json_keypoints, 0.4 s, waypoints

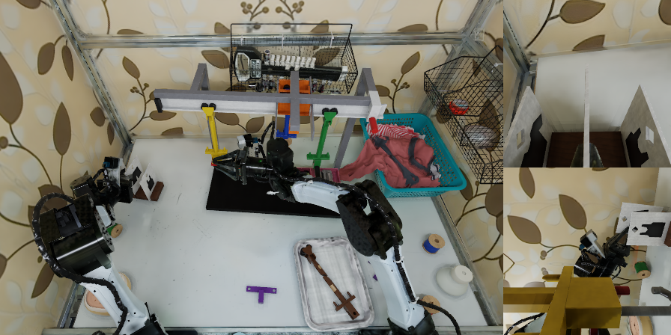R 433 161 220, 16 99 1, 1 1 -100, 16. L 471 468 103, 91 -17 -38, -19 -98 -1, 2. Camera -115 49 881, 62 2 -78, 0 -100 -2
{"right": {"points": [414.3, 42.5, 218.9, 433.3, 160.9, 237.6, 433.7, 161.1, 201.9]}, "left": {"points": [362.4, 487.8, 149.0, 469.3, 456.7, 102.9, 473.5, 478.4, 103.1]}}

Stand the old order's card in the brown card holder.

{"right": {"points": [414.3, 42.5, 218.8, 433.1, 161.0, 232.8, 433.4, 161.1, 206.7]}, "left": {"points": [363.1, 489.1, 140.4, 470.0, 458.7, 94.1, 473.7, 478.3, 94.1]}}
